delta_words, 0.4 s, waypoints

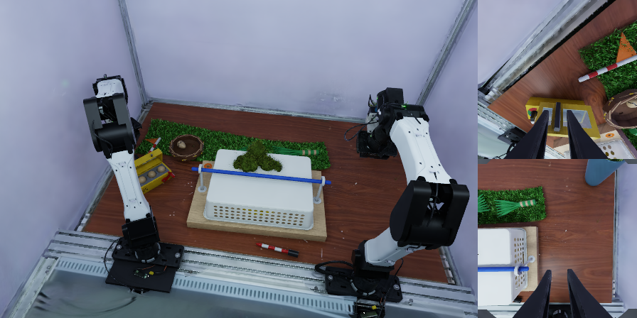R 384 657 684, 6 90 43, 99 0 -14, 26. L -370 771 825, -1 100 -2, 70 2 72, 28. Camera 882, 1 71 71, 100 -1 0

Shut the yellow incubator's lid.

R right 0 tipaway 0 L right 8 up 8 near 10 tipnear 1 cw 3 tipright 3 close 1
